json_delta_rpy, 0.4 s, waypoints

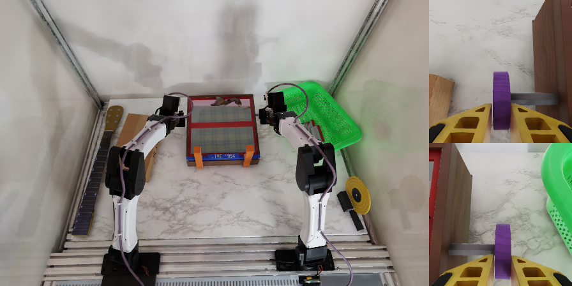R 581 -231 102, 67 3 -74, 3 -100 -1, 12. L 579 173 102, 69 -2 -73, -2 -100 1, 12. Camera -104 1 986, 52 0 -85, -2 -100 -1

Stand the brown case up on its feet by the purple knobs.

{"right": {"position": {"x": -13.8, "y": -0.3, "z": 83.5}, "rotation": {"roll": 0.1, "pitch": -7.0, "yaw": -0.2}, "grip": 0.00}, "left": {"position": {"x": -16.9, "y": 2.9, "z": 83.9}, "rotation": {"roll": -1.0, "pitch": -6.4, "yaw": 1.0}, "grip": 0.00}}
